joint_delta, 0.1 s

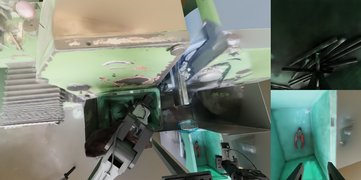R joints -94 146 43 32 -10 -91, 8 -522 76, 15 -31 -94, -7 -95 30, 45. L joints -39 166 96 -32 0 5, 287 -18 31, -15 14 -98, -70 -71 1, 6. Camera 312 10 859, 18 -7 -98, -9 -99 5

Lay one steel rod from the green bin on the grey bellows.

R500500500500500500501 L498424460479490501494
